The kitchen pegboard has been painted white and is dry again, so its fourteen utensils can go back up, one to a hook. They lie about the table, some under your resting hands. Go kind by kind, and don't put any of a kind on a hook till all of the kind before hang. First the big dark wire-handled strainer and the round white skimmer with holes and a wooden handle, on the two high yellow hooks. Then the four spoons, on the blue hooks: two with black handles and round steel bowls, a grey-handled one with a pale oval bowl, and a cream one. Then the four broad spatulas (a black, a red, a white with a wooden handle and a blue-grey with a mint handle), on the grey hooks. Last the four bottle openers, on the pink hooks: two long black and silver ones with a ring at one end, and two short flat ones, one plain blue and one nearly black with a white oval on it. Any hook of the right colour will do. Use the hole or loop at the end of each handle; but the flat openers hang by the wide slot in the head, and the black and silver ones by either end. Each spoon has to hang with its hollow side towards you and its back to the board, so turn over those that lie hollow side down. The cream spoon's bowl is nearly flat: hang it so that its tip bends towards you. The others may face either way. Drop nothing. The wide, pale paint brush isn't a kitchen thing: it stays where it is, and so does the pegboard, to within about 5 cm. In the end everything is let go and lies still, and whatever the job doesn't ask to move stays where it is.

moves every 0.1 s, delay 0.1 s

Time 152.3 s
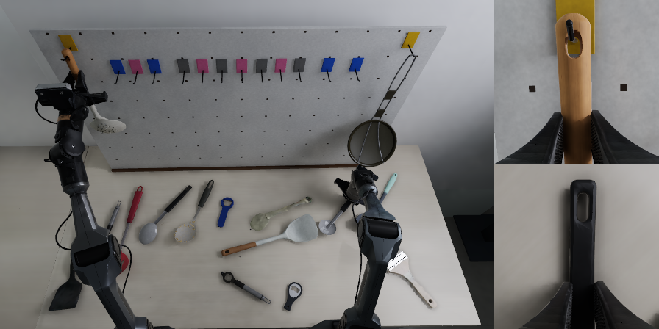C557 R605793400516597518574500432017 L388657422491483598600501510019

hold
hold
hold
hold
R499499499 L500501500500500501520
R499497498 L500501500500500501520
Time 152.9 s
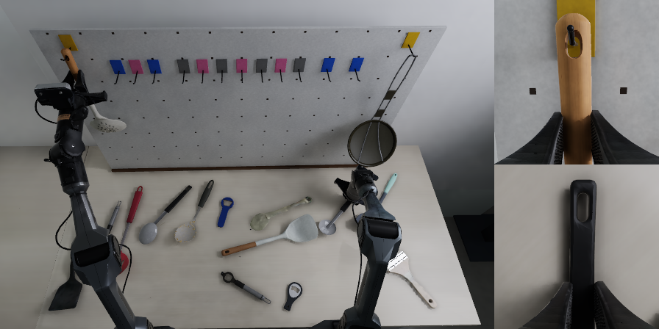C557 R605793400516597518574500432017 L388657422491483598600500510022

R497495493500498500490 L500501500499500501516
R495493489500496500490 L500502500
R492491481500493500490 L501502497
R490490477500491500490 L501503494
R487489472500489500490 L502504485
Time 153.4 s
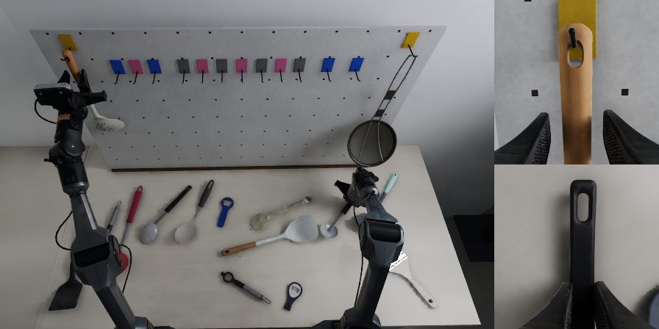C557 R604790395515597518577500437017 L388657422490483598600501510038

R484488469501488500490 L502502476
R482481469503486498490 L504505466498500501500
R481474470506486497490 L504509459496501503500
R481462477511486495490 L509523458490503505500
R482453482515487493490 L513536460485505507500
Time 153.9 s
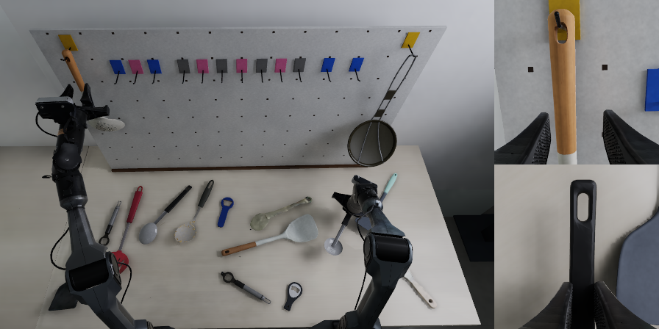C557 R598780382513596524587501450017 L391661409493489599600504508038

R483443491520487490490 L521554466478508507500
R484436496523488488490 L526567471474510507500
R483432502526489488490 L528577476472510506500
R482431505528490490490 L528581478471510505500
R480429507529490492490 L528582480471510503500
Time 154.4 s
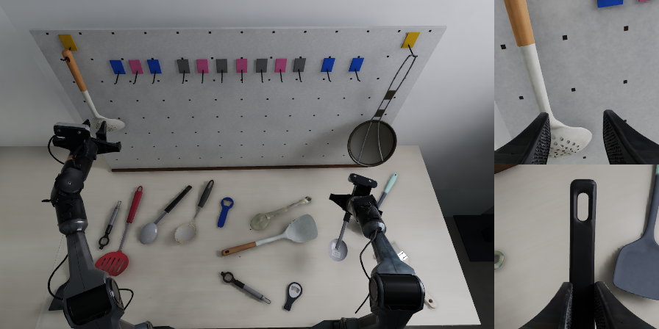C557 R591752380519581556594502465017 L400687398503522598599512494038

R479428509529490493490 L530582482470511503500
R476426511529489494490 L531582483470511503500
R475424513529489494490 L531582484470511503500
R472422516529488495490 L529583486470511503500
R471417520530488496490 L527585487469511503500
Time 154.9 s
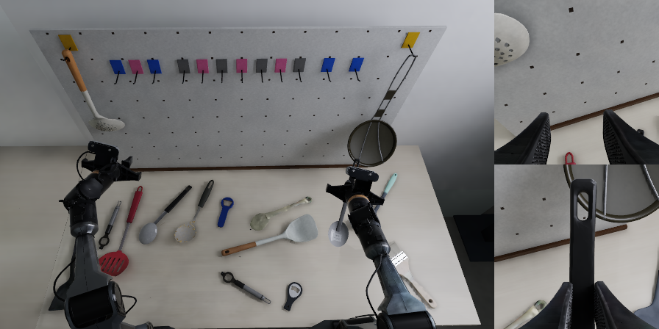C557 R582723384515552584598505480017 L412718392515558580596510475038

R469415523529487496490 L526585488469511504500
R467415525529487496490 L525583487469511505500
R466419530527487496490 L524581488469511507500
R465426536525487496490 L522578488470511509500
R467442542520488495490 L520572491472511511500
